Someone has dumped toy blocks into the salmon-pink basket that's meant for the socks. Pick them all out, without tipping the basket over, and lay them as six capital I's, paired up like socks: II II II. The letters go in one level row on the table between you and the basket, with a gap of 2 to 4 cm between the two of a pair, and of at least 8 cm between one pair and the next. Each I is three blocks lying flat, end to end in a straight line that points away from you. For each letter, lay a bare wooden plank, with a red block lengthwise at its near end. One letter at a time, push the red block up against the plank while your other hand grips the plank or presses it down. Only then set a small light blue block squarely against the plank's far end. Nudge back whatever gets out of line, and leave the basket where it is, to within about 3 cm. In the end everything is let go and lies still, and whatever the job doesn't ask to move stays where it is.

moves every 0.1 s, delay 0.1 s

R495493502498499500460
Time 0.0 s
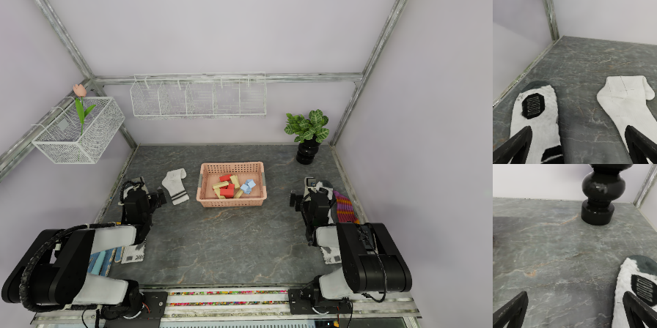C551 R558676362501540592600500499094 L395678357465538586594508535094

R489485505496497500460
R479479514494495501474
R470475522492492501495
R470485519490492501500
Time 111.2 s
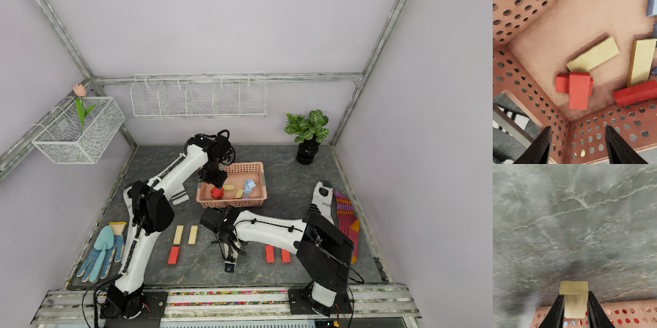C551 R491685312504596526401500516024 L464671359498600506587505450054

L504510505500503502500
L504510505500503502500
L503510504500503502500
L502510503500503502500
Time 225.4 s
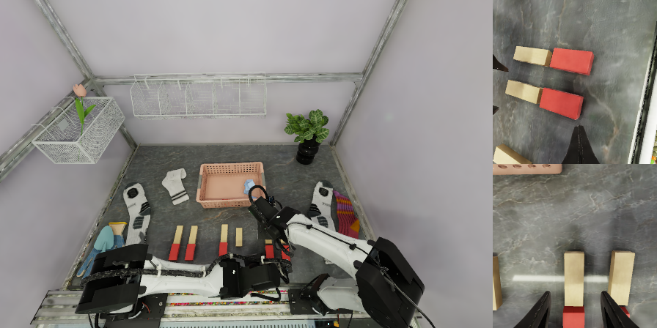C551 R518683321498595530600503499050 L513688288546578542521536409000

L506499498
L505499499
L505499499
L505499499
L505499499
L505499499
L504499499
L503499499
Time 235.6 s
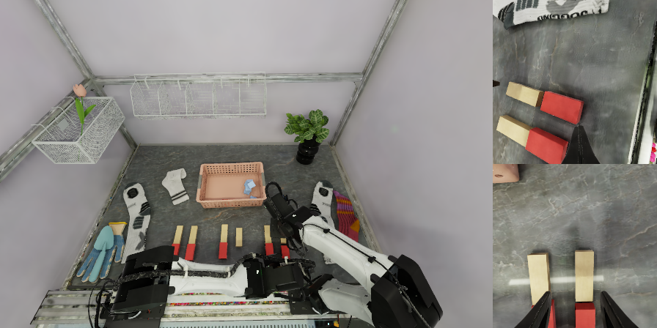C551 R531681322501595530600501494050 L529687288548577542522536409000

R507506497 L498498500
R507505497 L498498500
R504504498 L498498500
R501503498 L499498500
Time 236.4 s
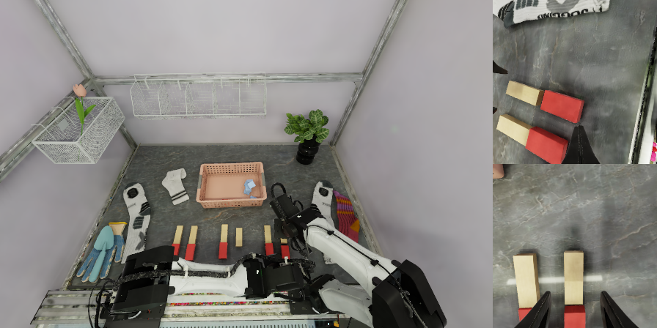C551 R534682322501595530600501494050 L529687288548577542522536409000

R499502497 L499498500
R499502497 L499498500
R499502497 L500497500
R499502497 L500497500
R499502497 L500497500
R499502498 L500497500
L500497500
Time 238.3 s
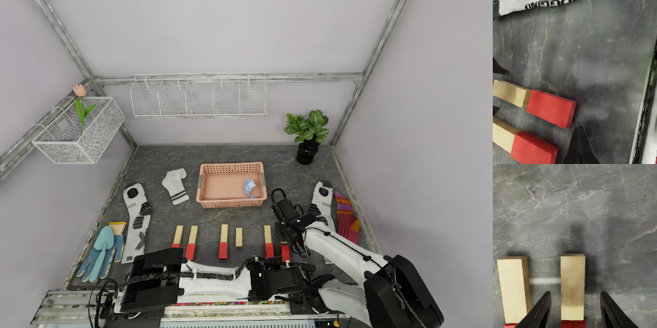C551 R534689321499595530600502495050 L529693287546578542521537409000

R498508504 L508507500
R499509504 L508505500
R499511503 L507504501
R500510502 L507505500
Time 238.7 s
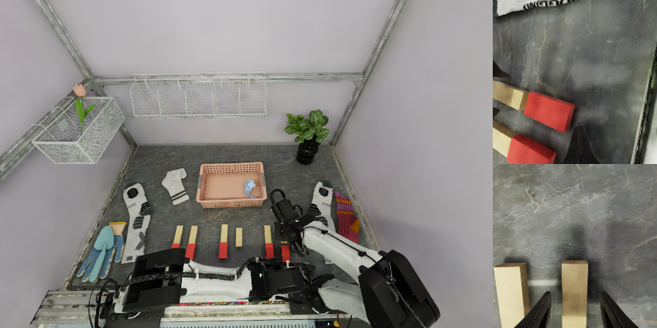C551 R534691322499595531600503495050 L530694287547577542521537409000

R499506501 L507505500
R499504501 L507505500
R500503500 L507505500
R500503499 L507505500
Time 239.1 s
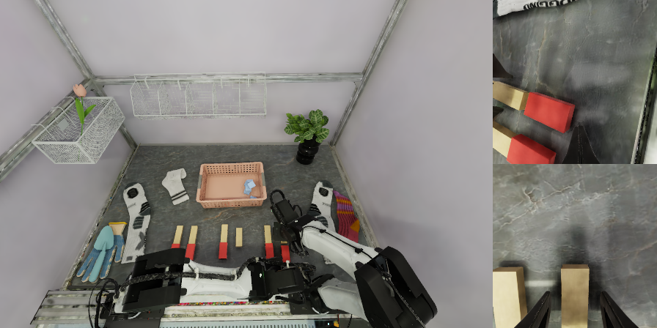C551 R534692323498595531600503495050 L530694287547577543521537410000

R500504499 L506504500
R501504499 L505499500
R501504499 L504497500
R501504499 L503498500
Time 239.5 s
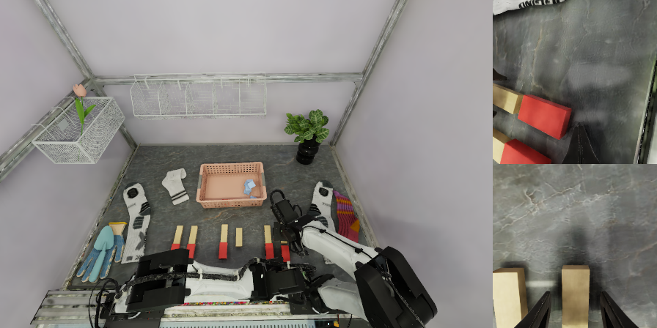C551 R534692323498595532600503495050 L531696287547577543522537410000

R500504498 L502498500
R500504498 L501499500
R500503498
R500502499
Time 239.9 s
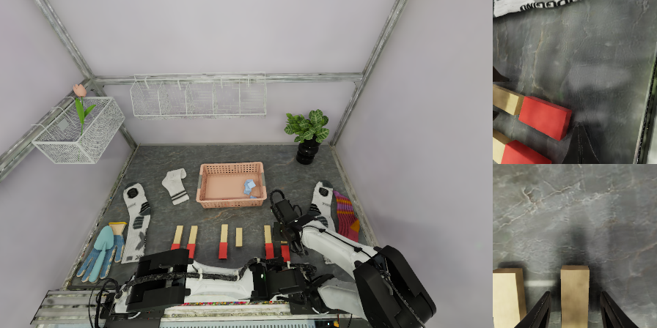C551 R534693323499595531600503495050 L531695287548577543522537410000

R500502499
R500502499
R500502499
R500502499
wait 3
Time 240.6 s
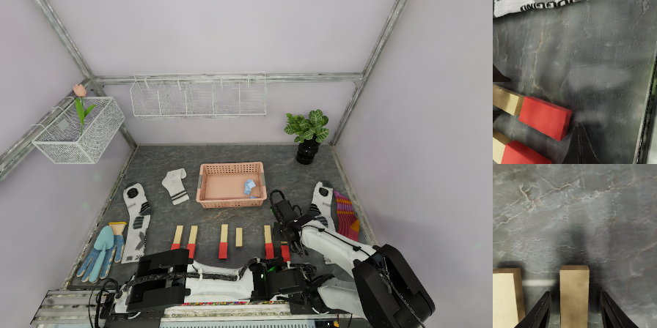C551 R534693323499595530600503495050 L531695287548577543522537410000

hold
R500500500500501500460
R500500500500501500460
R500500500500501500469
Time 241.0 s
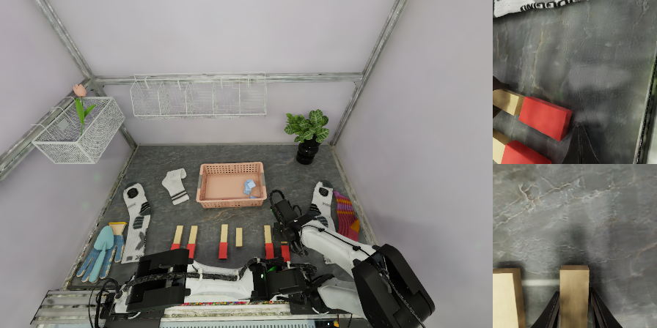C551 R534693323499595530600502495032 L531695287548577543522537410000

R500499500500501500478
R501499500500501500478
R501499500500501500478
R500499500500499500490
R499498499500497500490
R499498499500496500490
R498498499500496500490
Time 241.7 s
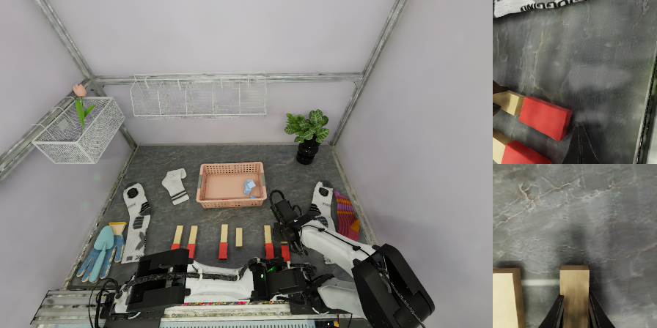C551 R534693323499595530600502496024 L531695287548577543522537410000

R498498499500496500490
R498498499500497501490
R499498499
R499498499
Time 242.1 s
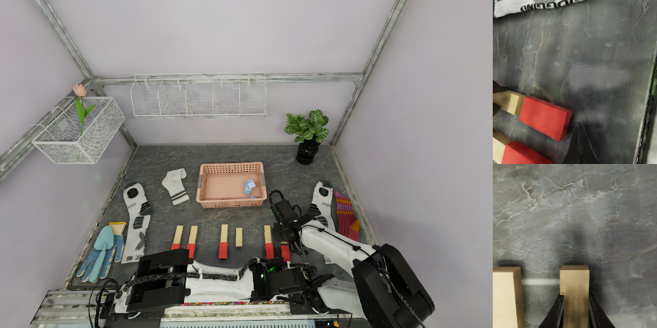C551 R534693323499595530600502498024 L531695287548577543522537410000

R498498499
R499498499
R499498499
R499498499
R499498499
R499498499
R499498499
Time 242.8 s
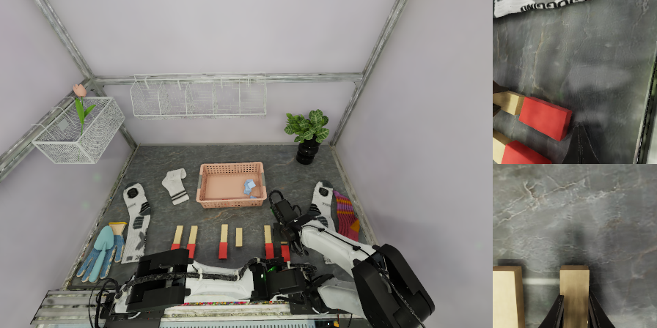C551 R533693323498595530600502499024 L531695287548577543522537410000

R500498499
hold
hold
hold
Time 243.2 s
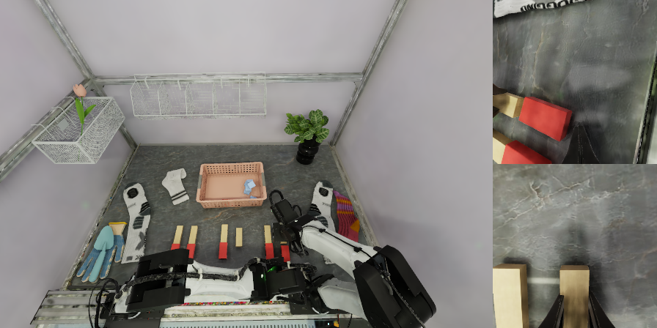C551 R533693323497595530600503500024 L531695287548577543522537410000

hold
R502501500 L500500505
R503503500 L501500509
R503503500 L501500509
R502502501 L501501509
R501501502 L499502512
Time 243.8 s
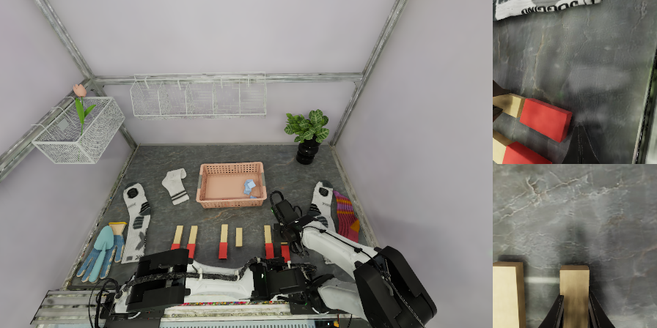C551 R533693322497595530600503500024 L532695287549576542522536409000

R501501502 L499503515
R501501502 L499503512
R501501501 L500502511
R500501501 L501502511
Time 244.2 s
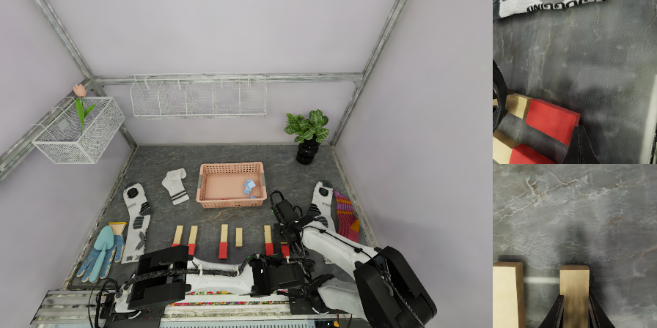C551 R533693322497595530600503500024 L532695290548577543522536410000

L501502511
L501502510
L501502508
L501502505
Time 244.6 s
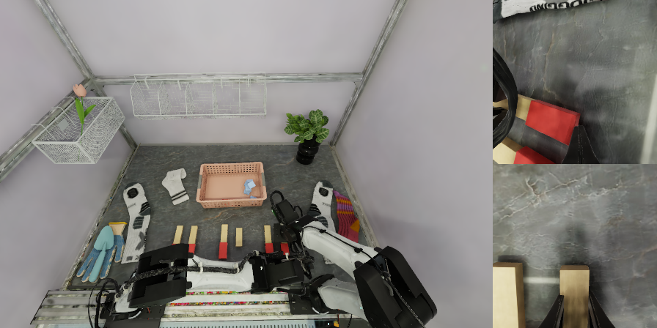C551 R534693322497595530600503500024 L532695292548577542522536409000

L501502505
L500502505
L500502505
L500502505
L500502505
L500502505
L500502505
L499502504
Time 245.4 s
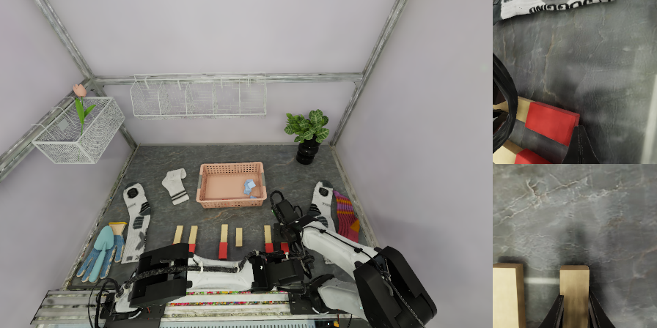C551 R533693322497595530600503500024 L532695292549577542521536409000

L499501503
R501501499 L499500503
R501501499 L499500503
R501501499 L499501503
L499500503
L499500503
L499500503
L499500503
L499500503
L499500503
R501499499 L499500498
R501497499 L499500493
R501497499 L499498490
R501497500 L499496487
R500497501 L498488488
R500497500 L497480489
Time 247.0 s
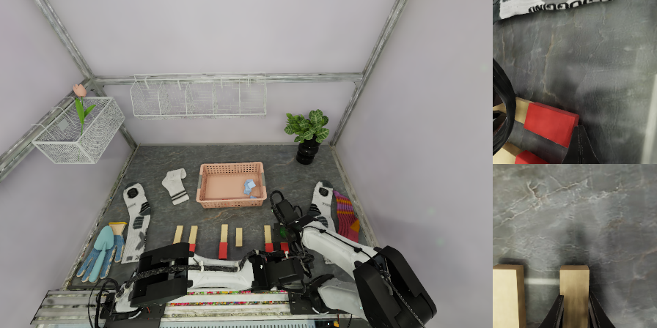C551 R533693323497595531600503500024 L532695292549577542521536409000

R500497500500500499521 L491472490
R500497501500500499521 L486464491500498499500
R500497501500500500518 L473461494499496498540
R501496501 L461464496499494498540
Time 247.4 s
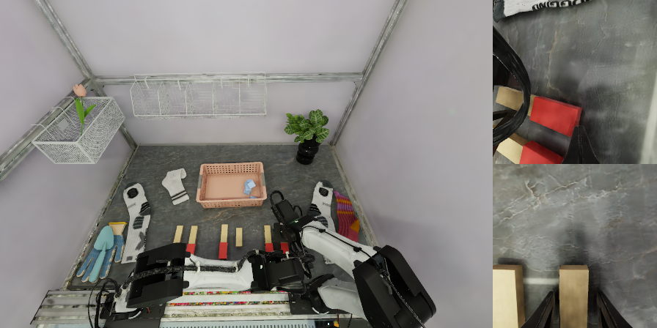C551 R533693323497595530600503500043 L530692292547577543522537410007

R500496501 L455475497499494500535
R499491500 L453485500498493501511
R499486500 L452490503498492501506
R499481500 L448491508498490500500
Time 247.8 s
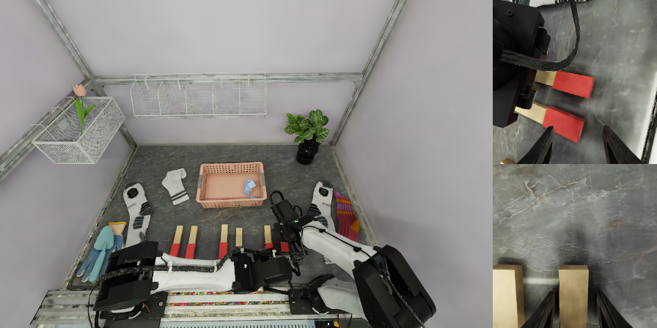C551 R534694322498595530600502500043 L519685291546577544526535410050

R498480502 L462489506498492499500
R496476505504500502500 L465487509498491498500
R496474505504500502500 L464487511497490498500
R497472505504500502500 L455489515496489499500
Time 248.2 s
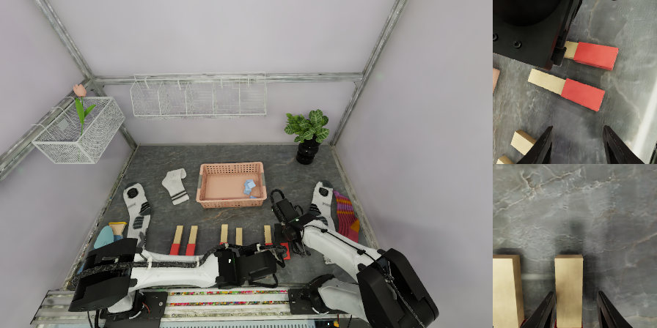C551 R535691320499596527600501499043 L508683295542578546533534412050

R496476505504500502500 L464489510497491499500
R496476504504500502500 L466489509496491499500
R496475503504499501500 L464491509494490500500
R495471504504499502500 L456492513493488500500
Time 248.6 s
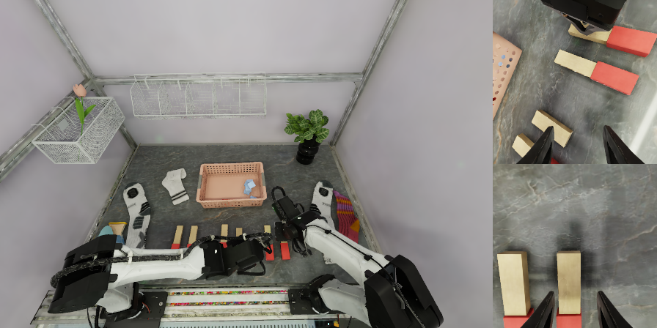C551 R535687320500596527600501499043 L498680301538579549543532416050

R495474505504499502500 L464493508494490500500
R491473510504497502507 L464492505493491500500
R486472513504495502507 L463493505492490500500
R482467519505493502500 L455492509491488500500
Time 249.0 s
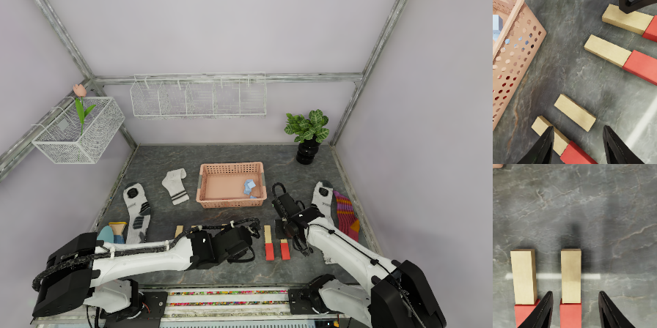C551 R534683321499596527600501499046 L490678306533580550552529420050

R484474515504494502500 L463494505493490500500
R481476518504492502500 L463494501493490500500
R476475521503490501500 L461496499492489500500
R469471529504488502500 L454495501490487499500
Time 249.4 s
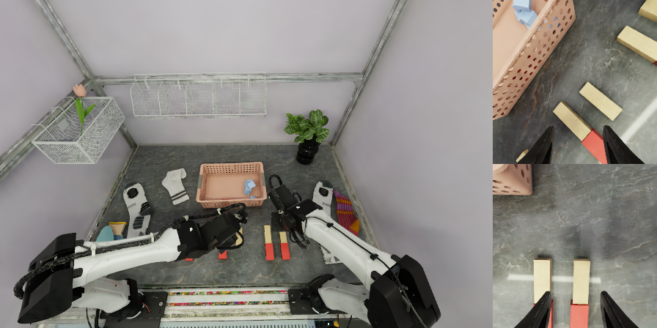C551 R530676326498596529600502503050 L479674312527582550563524426050

R474474523505490503500 L463495499492490499500
R474477522504489503500 L464496495492490499500
R472479522504488503500 L463498492491490499500
R464476529504486503500 L455498494490487499500
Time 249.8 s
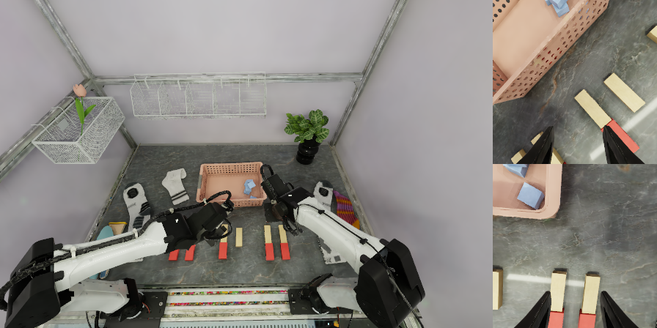C551 R523671334496595531599501510050 L470672316522584549573519434050

R470478522504489504500 L464498492492490499500
R469478522505488504500 L467498488492490499500
R468479522504488504500 L466500486492490499500
R461477528505486504500 L458499487491487498500
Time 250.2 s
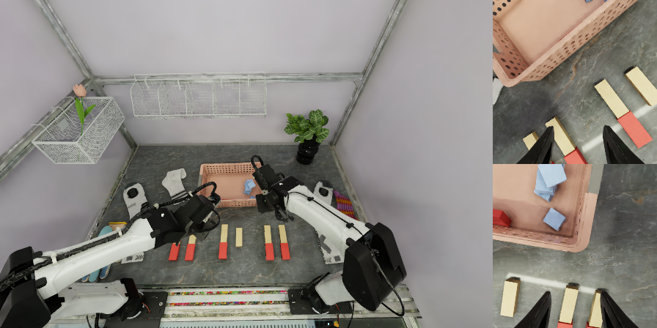C551 R516668340493594532598502518050 L461669318518586548580515442050

R468480522504488504500 L465499487492489499500
R467481521505488504500 L468499484492490498500
R465481522505487504500 L468501481491490498500
R458479528506486504500 L462500481491487497500
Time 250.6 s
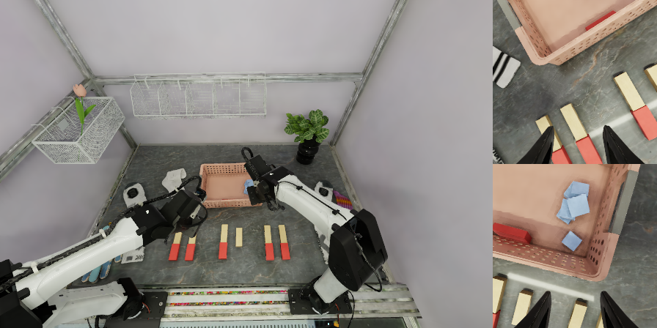C551 R507665349488593534596502527050 L450667318514588546588511454050

R466482521505488504500 L470501481492490498500
R468483518505488503500 L473502479492491498500
R469483517505489503500 L476504478492491498500
R466482519505488504500 L474504478492490498500
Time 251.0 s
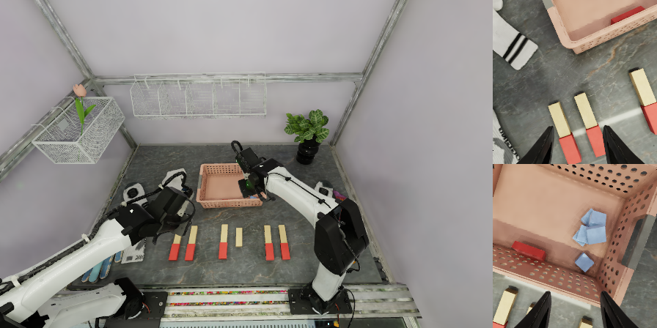C551 R498663356485592536593502536050 L442665317511589544593507464050

R471485514504490504500 L480503480493493498500
R476487510504491504500 L483504480493494498500
R478488508503491503500 L486505480493495498500
R478487509503492503500 L487505481494495498500
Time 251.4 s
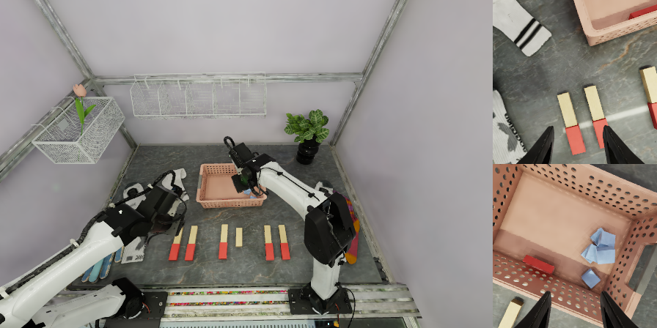C551 R492662360482591537591502541050 L437664315509590542596504472050

R478487508504492503500 L489505482495496498500
R481488506503493503500 L490505482495496499500
R483488504503493503500 L492505483495497499500
R487490502502494503500 L494505485495498499500
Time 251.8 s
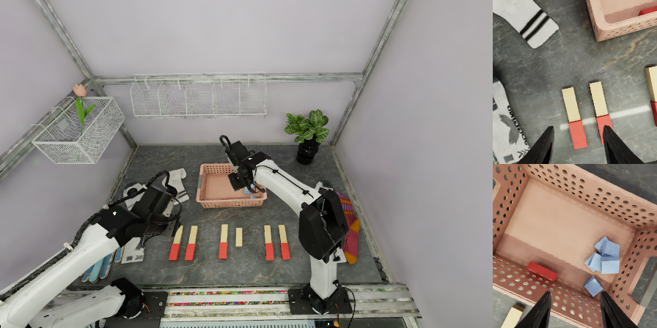C551 R489662363481591537590501545050 L434664313508591541597502477050

R490492499501495503500 L496505486496499499500
R492495497501496502500 L497504486497500499500
R492495497501496502500 L498504486497500499500
R492494497501496502500 L498504487497500499500
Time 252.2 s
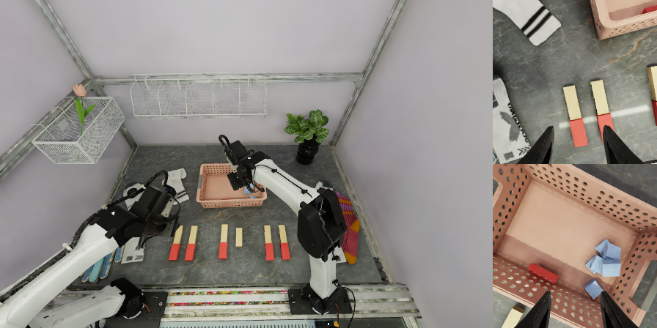C551 R488662363480591537589501546050 L433664313508591540598502478050

R492494497501496503500 L498504487497500500500
R492494497501496503500 L498505487496500500500
R492494497501496503500 L498504487496500500500
R492493498501496503500 L498504487497500500500
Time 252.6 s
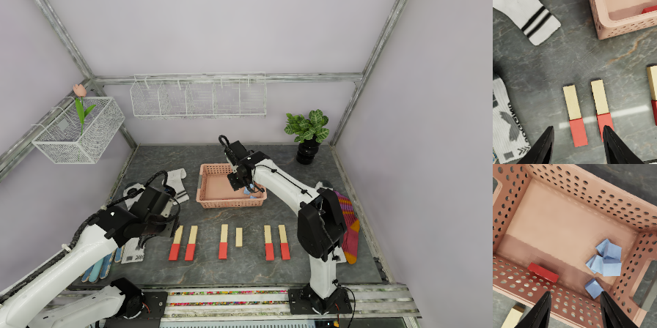C551 R488663363481591537589501546050 L433664313508591540598501478050

R492493498501496503500 L498504488497500499500
R493493499501497502500 L499504488497500499500
R493493499501497502500 L499504488497500499500
R493493499502497502500 L499504488497500500500
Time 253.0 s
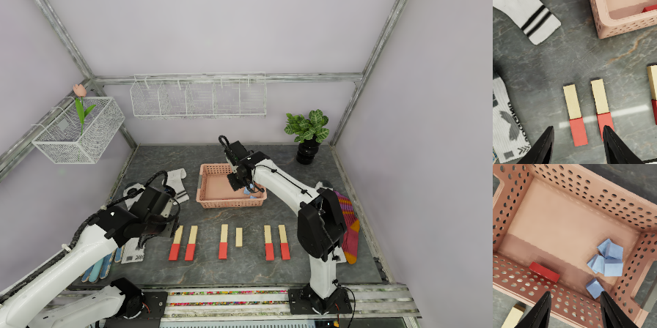C551 R488663363480591536588501547050 L433664313508591540598501478050

R494493499502497502500 L498504488
R494493499502497502500 L498504488
R494493500501498502500 L498504488
R494493500501498502500 L498504488497500500500
R494493500502498502500 L499504488
R494493500502498502500 L499504489
R494493500501498502500 L499503492
R494493500501498502500 L500502494
